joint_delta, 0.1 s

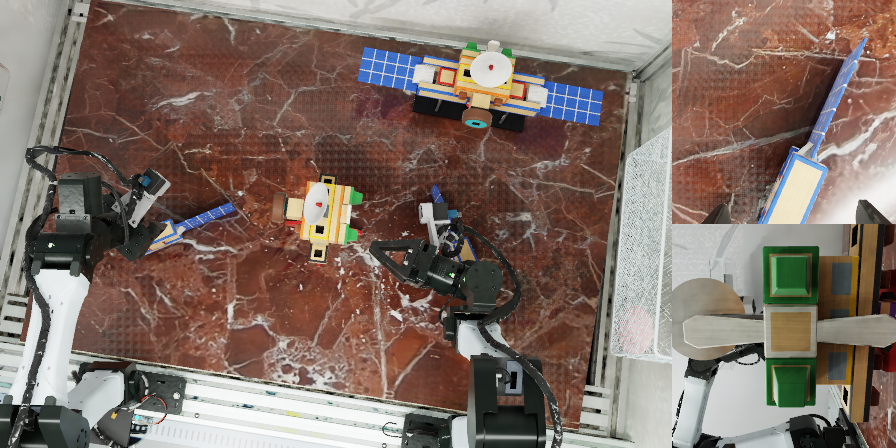R joints 7 99 27 71 -70 89, 302 -105 169, 23 97 0, 0 0 -100, 47. L joints 7 75 60 -52 18 36, 299 290 156, 41 -26 -87, -53 -85 0, 56. Camera 126 -62 1361, 17 3 -98, 15 -99 0

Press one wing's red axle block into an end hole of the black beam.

R500500500500500500501 L493573581327371699499
